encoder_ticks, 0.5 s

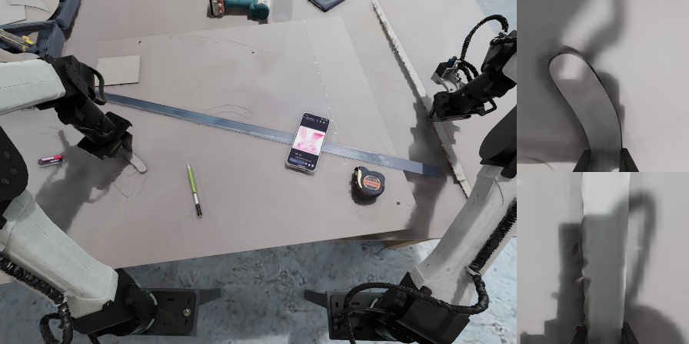R joints -29 147 122 -56 -7 -36, 472 -464 -9, 20 3 -98, 14 -99 0, 21. L joints 19 116 76 -50 0 -44, 343 347 16, 0 0 -100, 89 -46 0, 19. Camera 56 0 564, 40 2 -92, 2 -100 -2
1723,3716,3432,1415,1968,1636,21,2263,3370,2918,1475,2050,1547,19

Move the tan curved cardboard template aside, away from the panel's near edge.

1724,3717,3437,1413,1968,1637,54,2264,3368,2915,1474,2050,1548,50
